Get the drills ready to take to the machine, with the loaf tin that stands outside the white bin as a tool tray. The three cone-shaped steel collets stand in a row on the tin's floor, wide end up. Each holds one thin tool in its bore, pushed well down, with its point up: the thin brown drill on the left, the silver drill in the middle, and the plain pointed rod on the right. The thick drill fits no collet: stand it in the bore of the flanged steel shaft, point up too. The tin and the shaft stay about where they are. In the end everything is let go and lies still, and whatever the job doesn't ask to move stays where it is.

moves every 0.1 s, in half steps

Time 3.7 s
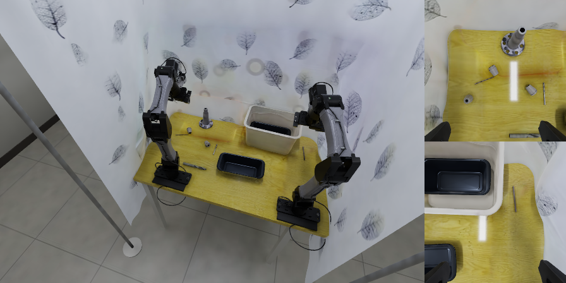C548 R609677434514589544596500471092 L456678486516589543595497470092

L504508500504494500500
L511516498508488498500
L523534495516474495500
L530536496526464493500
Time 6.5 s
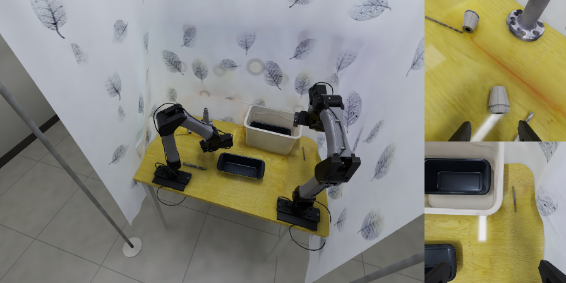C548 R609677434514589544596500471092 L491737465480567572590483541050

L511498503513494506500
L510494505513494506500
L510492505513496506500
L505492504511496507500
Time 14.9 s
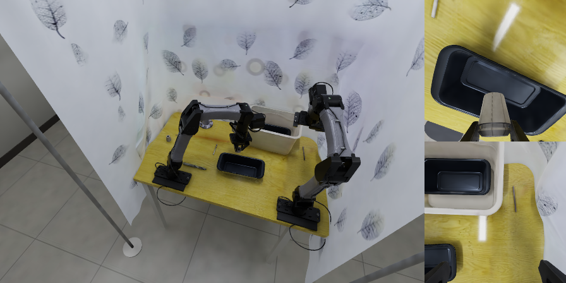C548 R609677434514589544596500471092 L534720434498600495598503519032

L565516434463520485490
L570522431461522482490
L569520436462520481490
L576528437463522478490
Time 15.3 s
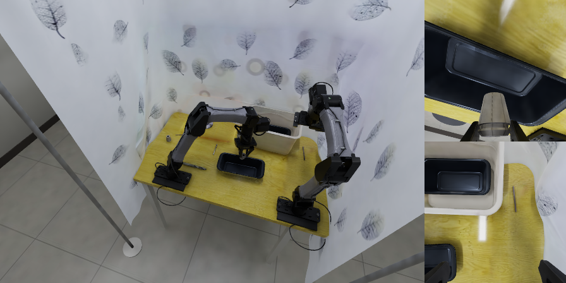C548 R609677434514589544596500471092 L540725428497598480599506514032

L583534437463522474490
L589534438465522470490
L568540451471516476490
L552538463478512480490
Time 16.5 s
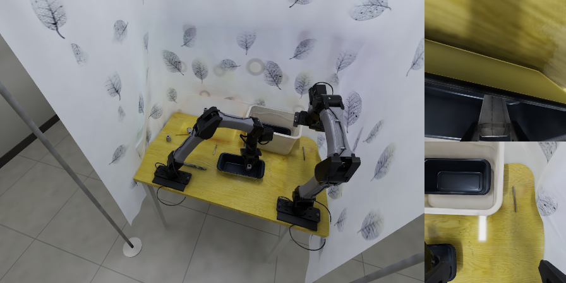C548 R609677434514589544596500471092 L549740422499594466600504506032

L518520480491506489490
L517522478489506490490
L517522478490506492490
L515518479490506492490
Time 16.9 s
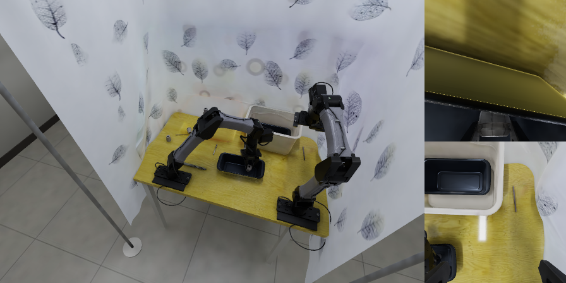C548 R609677434514589544596500471092 L549742422498594466600504506032

L515512479489506490490
L515508479491506489490
L514506477491506489490
L514506477491506489490
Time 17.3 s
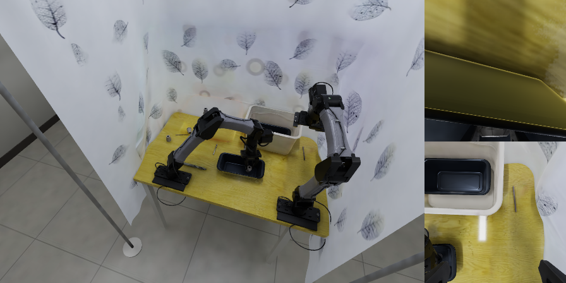C548 R609677434514589544596500471092 L549744422499594465600503506032

L513502483492504491490
L512498488495504491490
L508496490497504495490
L503498493
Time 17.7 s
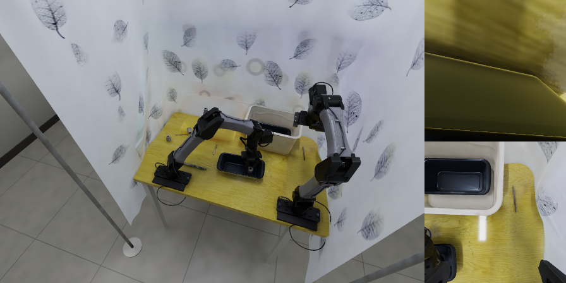C548 R609677434514589544596500471092 L551744420502592462600500504032

L500496496
hold
hold
hold
L498498501500498500519
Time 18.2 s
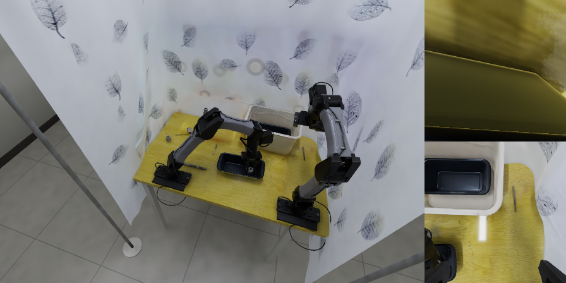C548 R609677434514589544596500471092 L551744420502592462600500504033

L498498501501498502519
L498498501501498502517
hold
hold
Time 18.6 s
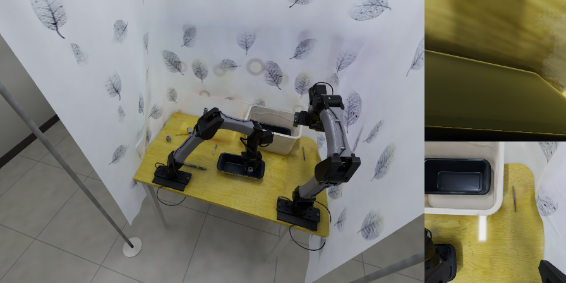C548 R609677434514589544596500471092 L551744419502592461600500504049

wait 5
L498488504
L496478505503498501500
L482464516514494501500
L470450528525490499500
L449444543533486496500
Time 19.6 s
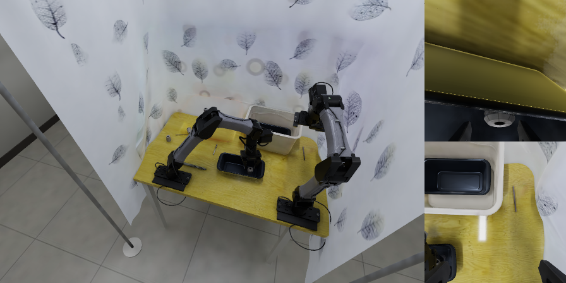C548 R609677434514589544596500471092 L548741421502594466600500507049

L431448552537484499500
L430462557537482499500
L433476563538482500500
L432484565538482500500
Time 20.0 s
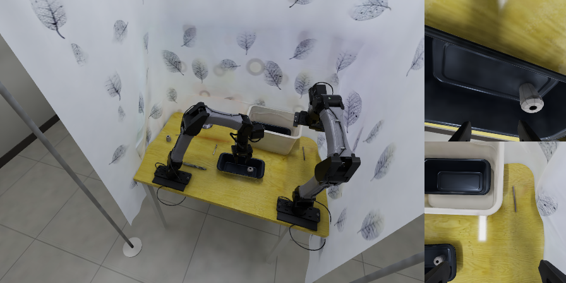C548 R609677434514589544596500471092 L535734425501598480599501513049

L431486571539480499500
L457488560531484497500
L456488558533484496500
L450490559534484498500
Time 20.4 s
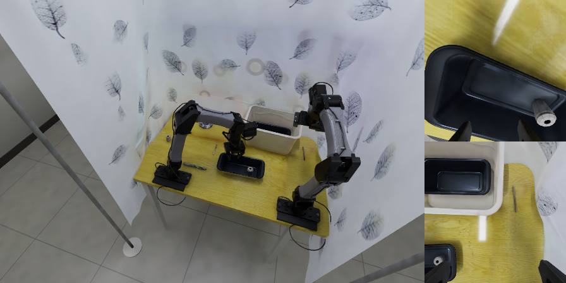C548 R609677434514589544596500471092 L526733431500600493598501519049

L427492564535482500500
L451488558529484498500
L452490560531484497500
L445496560533484501500
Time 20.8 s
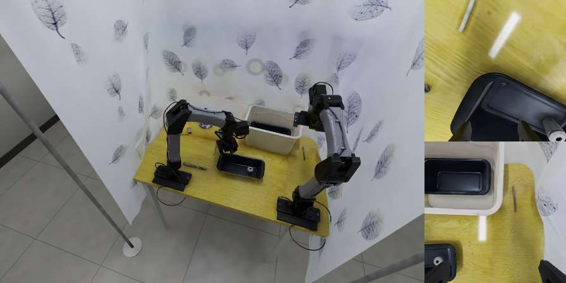C548 R609677434514589544596500471092 L516732437499600504597500526049

L424498563536482506500
L445492555532486502500
L446492557532486502500
L436496560534484505500
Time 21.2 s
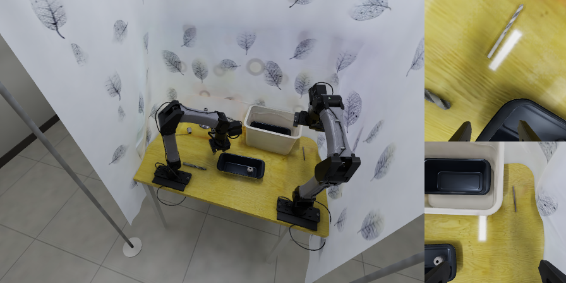C548 R609677434514589544596500471092 L506732442495599515595500532049

L421498565536480508500
L443496556531484504500
L443494556532486506500
L437496558533484508500
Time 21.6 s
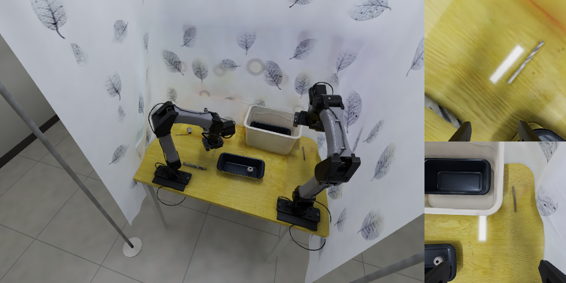C548 R609677434514589544596500471092 L495732448489596525592501539049

L421496563537482510500
L415492569540480511500
L416490570541480513500
L420492568541482513500
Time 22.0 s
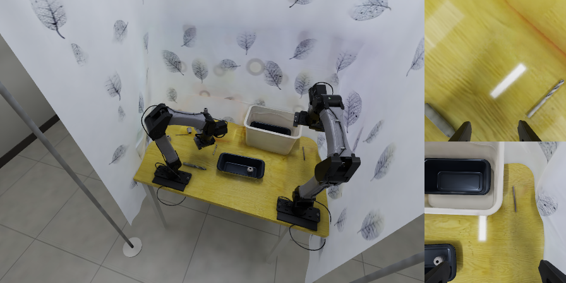C548 R609677434514589544596500471092 L482732455480591536588501548049

L420492568540482515500
L419492571540482515500
L422490572540482515500
L422492572539484518500
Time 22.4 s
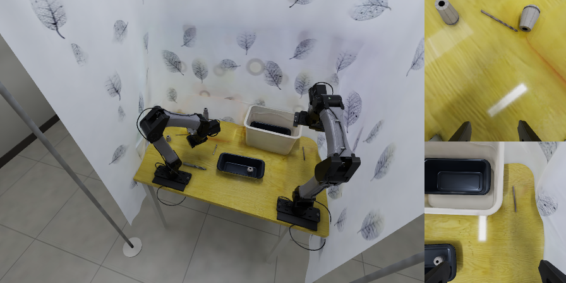C548 R609677434514589544596500471092 L469733462469584544581499558049

L422494572539486518500
L424494571539486521500
L424492571539486521500
L425490572540486523500
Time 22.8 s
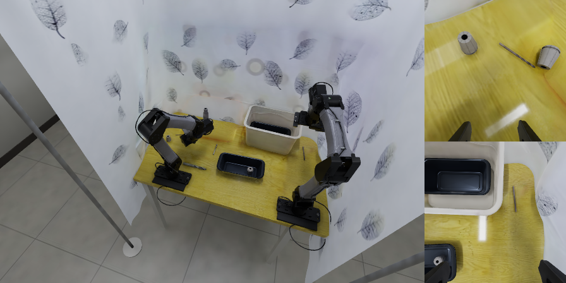C548 R609677434514589544596500471092 L457735470457575550575499566049

L424490571538486524500
L425488565536484525500
L431484559534484524500
L437486550530484522500
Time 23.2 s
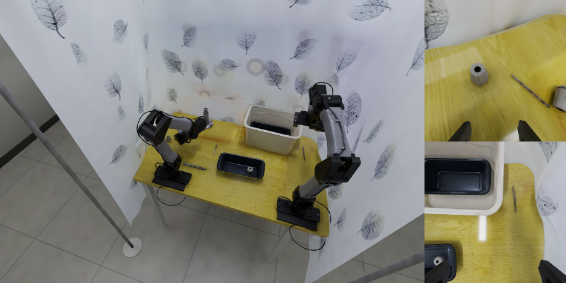C548 R609677434514589544596500471092 L446736476446565553568496573049

L446488542525486522500
L455496530517488520500
L463498520513490518500
L467502511509492518500
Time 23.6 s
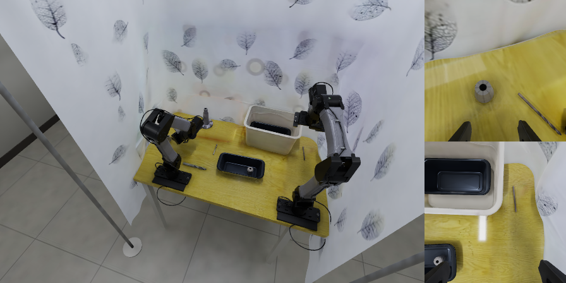C548 R609677434514589544596500471092 L440737479440560553563496577049

L469502507508492516500
L471502506506492517500
L470502504506492517500
L469502503505492516500
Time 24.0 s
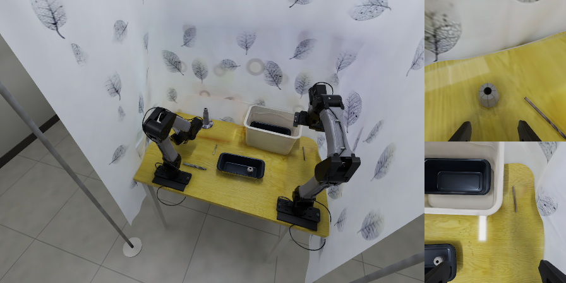C548 R609677434514589544596500471092 L438739479437559551562498579049

L469502503507492515500
L474496504506492513500
L480494505506496513500
L483492506507496512500
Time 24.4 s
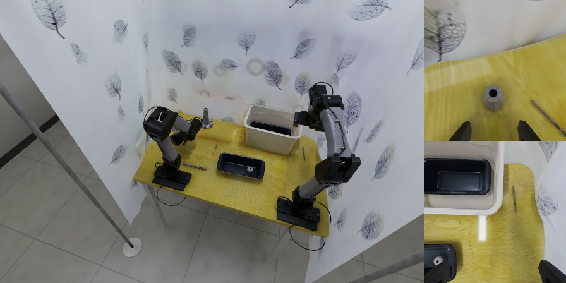C548 R609677434514589544596500471092 L437740479435558549560499580049

L484490508507496512500
L483490506507496512500
L484490505507496512500
L486492504506498510500
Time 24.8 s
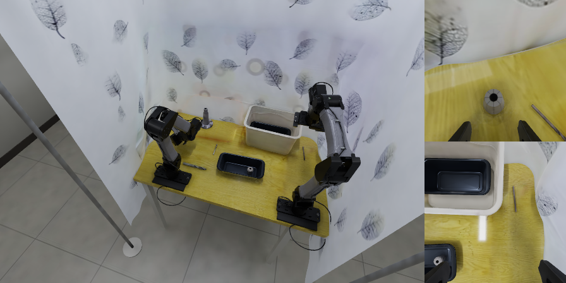C548 R609677434514589544596500471092 L435739479433556550559499581049

L492494502502498508500
L494498501
hold
hold
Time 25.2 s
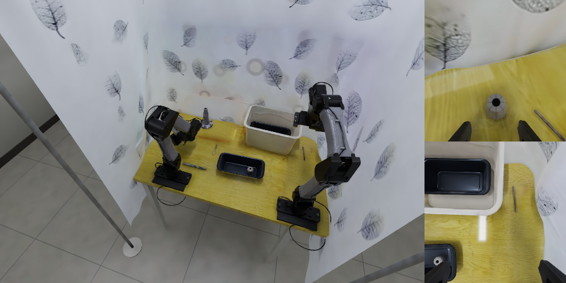C548 R609677434514589544596500471092 L434739479431553549559501581049

hold
hold
L497508511503502498500
L493518523505504497500
L487528525
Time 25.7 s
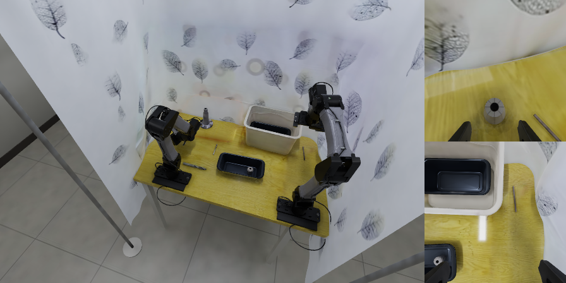C548 R609677434514589544596500471092 L433740481431552550558500581049

L488532522
L495526522502504496500
L498524520501504494500
L501522516500504493500
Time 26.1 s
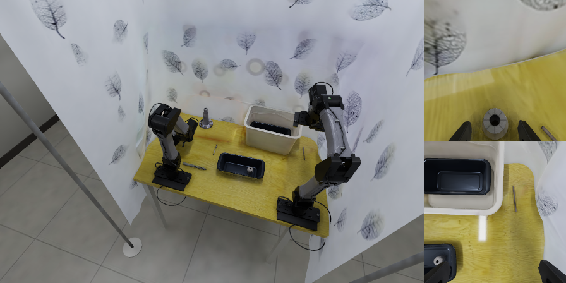C548 R609677434514589544596500471092 L430743483429551550558501582049

L499524510500504493500
L499524506499504494500
L500526504498504492500
L500524504498504492500
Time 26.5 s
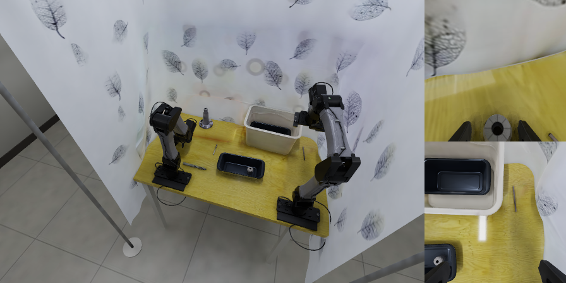C548 R609677434514589544596500471092 L428745483429550549557501582049

L504518507498504492500
L508516505498504492500
L509512504499506491500
L509512504499504491500
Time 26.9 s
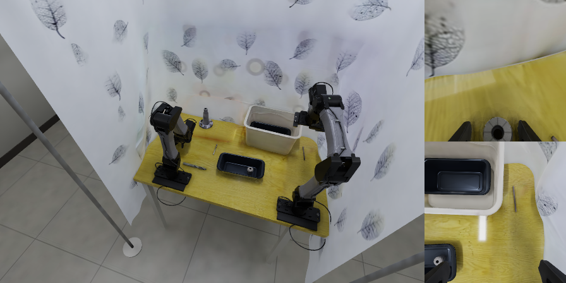C548 R609677434514589544596500471092 L427746484429551549557502582049

L511512503499504491500
L510510501500504493500
L508510502500504493500
L506508501
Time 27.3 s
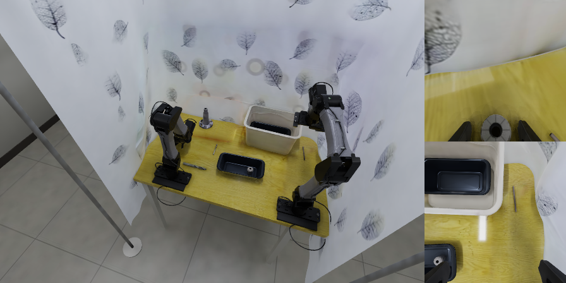C548 R609677434514589544596500471092 L428747484431553550559500581049

L506504501
hold
hold
hold
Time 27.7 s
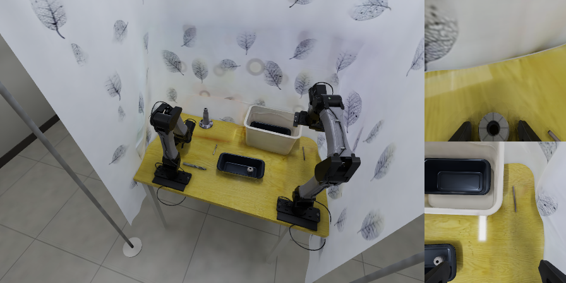C548 R609677434514589544596500471092 L429747484432554550559499581049

L500498500500500500460
L500498500498500501460
L500498500500500500470
L499498498500500500470
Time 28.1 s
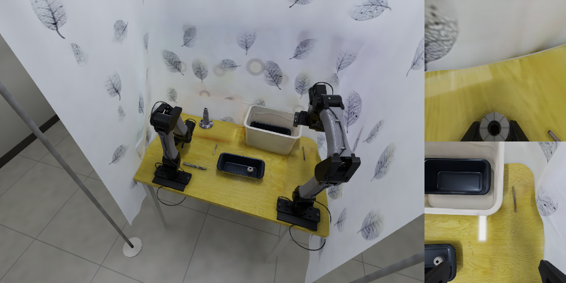C548 R609677434514589544596500471092 L429747484432554550559499581032

L500498500500500500470
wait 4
L502496499
L504492495498500501490
L507490493493502500490
L506486491491502496490
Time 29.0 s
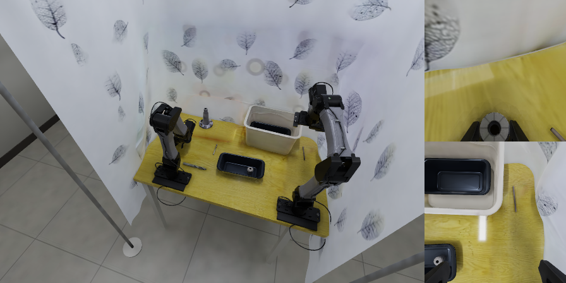C548 R609677434514589544596500471092 L429747483433555549560502580032

L510486494490504495490
L512484497489504493490
L513482502486506492490
L514482503486506492490
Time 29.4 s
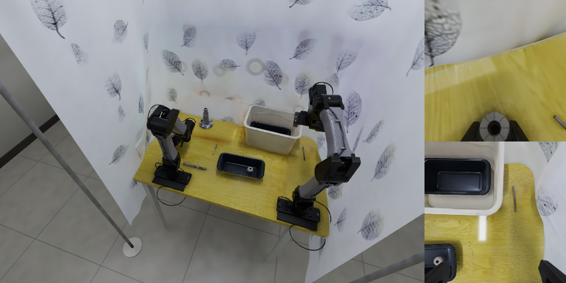C548 R609677434514589544596500471092 L430747481436562546562505578032

L516482499482508490490
L517484497477510489490
L518484496472514485490
L517484494470516481490
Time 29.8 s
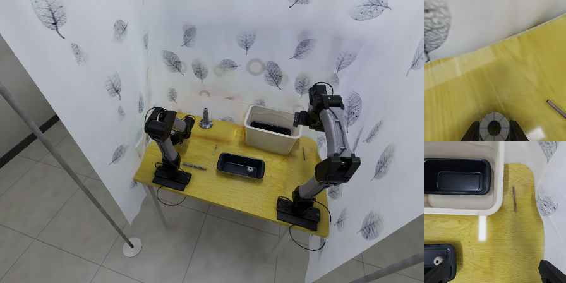C548 R609677434514589544596500471092 L433746479444571542567509574032

L516484492465518477490
L518486491461520475490
L519486493458520474490
L521486492457522472490
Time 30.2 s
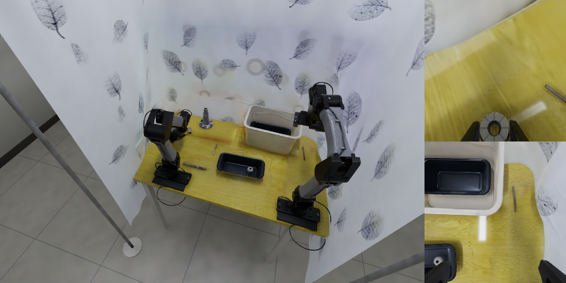C548 R609677434514589544596500471092 L434744478456584532573513567032

L523486488457522472490
L523490484456520471490
L531494478453520470490
L541494475451518469490
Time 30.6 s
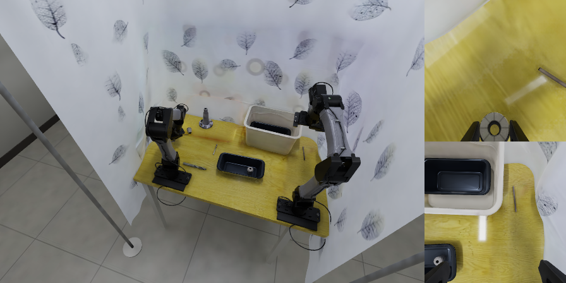C548 R609677434514589544596500471092 L437742476470594518580515557032

L561492469452518468490
L574490468452516468490
L587492463452516468490
L598492461452518468490
